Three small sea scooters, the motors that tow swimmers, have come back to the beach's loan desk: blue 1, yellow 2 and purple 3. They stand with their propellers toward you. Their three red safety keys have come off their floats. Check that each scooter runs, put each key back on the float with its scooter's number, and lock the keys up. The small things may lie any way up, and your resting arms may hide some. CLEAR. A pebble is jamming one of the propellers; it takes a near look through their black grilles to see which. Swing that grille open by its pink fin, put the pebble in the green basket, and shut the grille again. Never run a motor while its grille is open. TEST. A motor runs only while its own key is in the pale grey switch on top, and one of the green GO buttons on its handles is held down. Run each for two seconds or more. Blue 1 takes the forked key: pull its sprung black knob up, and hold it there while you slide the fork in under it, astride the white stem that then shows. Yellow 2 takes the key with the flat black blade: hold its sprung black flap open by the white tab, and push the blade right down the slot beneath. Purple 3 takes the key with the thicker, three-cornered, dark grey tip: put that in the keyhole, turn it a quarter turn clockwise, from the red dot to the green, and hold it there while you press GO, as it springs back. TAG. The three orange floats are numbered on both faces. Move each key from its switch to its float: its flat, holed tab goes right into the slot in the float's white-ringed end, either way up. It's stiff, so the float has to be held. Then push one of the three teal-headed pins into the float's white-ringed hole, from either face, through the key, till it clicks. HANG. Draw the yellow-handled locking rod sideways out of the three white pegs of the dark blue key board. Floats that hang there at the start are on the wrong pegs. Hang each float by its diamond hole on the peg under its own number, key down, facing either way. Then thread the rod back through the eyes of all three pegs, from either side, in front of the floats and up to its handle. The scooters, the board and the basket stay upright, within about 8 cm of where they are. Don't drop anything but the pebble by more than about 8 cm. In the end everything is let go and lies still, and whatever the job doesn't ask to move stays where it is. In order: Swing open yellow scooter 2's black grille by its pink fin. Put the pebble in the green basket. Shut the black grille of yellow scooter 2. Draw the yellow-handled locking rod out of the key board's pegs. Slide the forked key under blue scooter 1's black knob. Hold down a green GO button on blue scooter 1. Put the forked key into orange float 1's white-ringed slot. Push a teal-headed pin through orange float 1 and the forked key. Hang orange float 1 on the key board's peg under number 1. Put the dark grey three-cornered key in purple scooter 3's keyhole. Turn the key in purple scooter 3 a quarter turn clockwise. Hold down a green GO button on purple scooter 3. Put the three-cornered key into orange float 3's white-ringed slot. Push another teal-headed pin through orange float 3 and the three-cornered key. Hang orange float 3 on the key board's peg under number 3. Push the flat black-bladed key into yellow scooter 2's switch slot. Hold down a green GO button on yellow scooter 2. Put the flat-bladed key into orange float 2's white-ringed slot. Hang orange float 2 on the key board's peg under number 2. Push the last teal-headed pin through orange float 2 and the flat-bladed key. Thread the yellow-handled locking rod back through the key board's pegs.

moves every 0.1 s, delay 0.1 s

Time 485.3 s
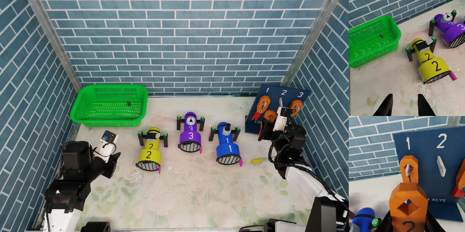C551 R598673378506522597599510491040 L443664339521559578591518462032

R537491503524513489490 L480508494491500497500
R534483503524512489490 L481508493491500496500
R525473506522509491490 L483508493491501496500
R518470508519507493490 L486508492492502495500
R513471508515505495490 L490508492493503495500
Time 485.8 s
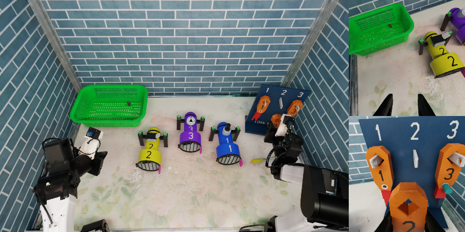C551 R609681381519509598598503480040 L431665340516564575594513469032

R511472509513504496490 L494507492494503495500
R509473508511503496490 L497505492495503496500
R508477507509503497490 L499504493496503496500
R508480505508503497490 L499504493496503496500
R507482506508503498490 L499505493496502496500
